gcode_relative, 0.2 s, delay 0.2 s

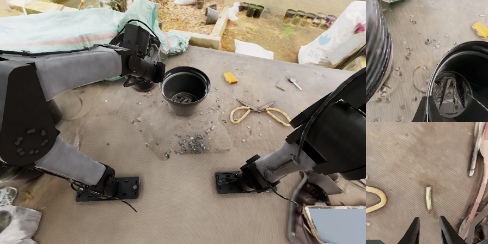R 123 -498 76, 10 -28 -95, -95 -32 0, 29. L 390 50 138, 55 -40 -73, -38 -90 20, 3. Camera -85 -7 555, 52 -4 -85, -5 -100 1

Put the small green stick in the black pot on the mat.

T1 G91 G1 X-0.5 Y-1.4 Z-6.3 A0.0 B0.0 C0.0 S30.1
T2 G91 G1 X0.0 Y0.0 Z0.0 A0.0 B0.0 C0.0 S0.0
